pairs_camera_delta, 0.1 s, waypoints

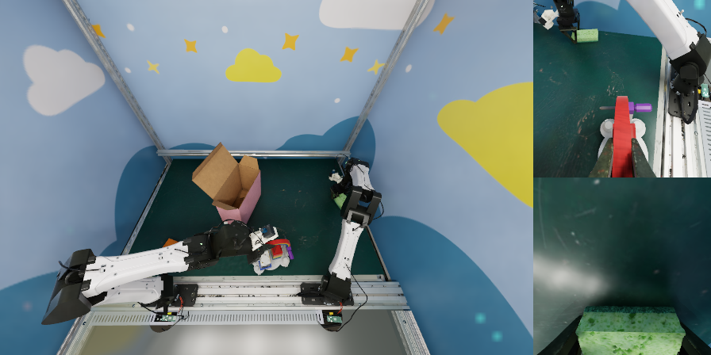R 409 103 939, -3 64 77, 94 -24 24, 69. L 16 236 588, 82 16 55, 26 75 -61, 14. Camera 800, 2 -63 -78

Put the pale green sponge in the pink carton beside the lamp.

R: position x=+0 y=-3 z=+0 rotation rx=+0.8 ry=+0.3 rz=+0.7 grip=-7 | L: position x=+1 y=-1 z=-1 rotation rx=+0.6 ry=+0.3 rz=-0.5 grip=-14
